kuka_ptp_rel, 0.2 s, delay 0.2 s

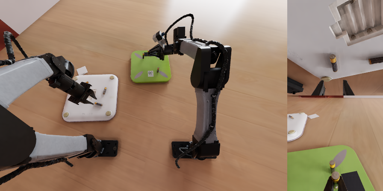R joints 5 148 116 -23 -69 -52, 546 -26 78, 13 95 -29, 99 -14 -1, 9. L joints 19 93 60 -69 12 -47, 221 268 73, -12 -27 -96, 92 -38 0, 28. Camera 54 4 556, 38 1 -92, 2 -100 0

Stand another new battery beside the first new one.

R: PTP_REL {A1 0.04, A2 0.60, A3 0.74, A4 -1.29, A5 -0.33, A6 -0.69}
R: GRIP(0.0)
L: PTP_REL {A1 0.10, A2 0.97, A3 -1.96, A4 1.64, A5 0.08, A6 -0.24}
L: GRIP(28.3)
